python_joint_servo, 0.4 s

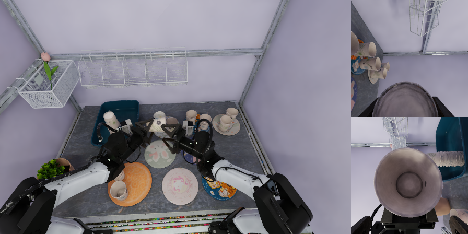R joints 30 81 39 41 -25 90, 334 -28 254, 57 82 -1, -1 -1 -100, 92. L joints -34 87 44 43 6 -90, 383 29 255, 77 -64 -1, 1 0 100, 57. Camera -63 -49 818, 65 -4 -76, -6 -100 0
right.servo_j([0.526, 1.405, 0.675, 0.722, -0.443, 1.564])
right.gripper.move(0.092)
left.servo_j([-0.592, 1.527, 0.771, 0.754, 0.103, -1.567])
left.gripper.move(0.057)

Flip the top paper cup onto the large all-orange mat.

right.servo_j([0.526, 1.402, 0.684, 0.719, -0.441, 1.565])
right.gripper.move(0.093)
left.servo_j([-0.593, 1.520, 0.769, 0.755, 0.107, -1.569])
left.gripper.move(0.050)
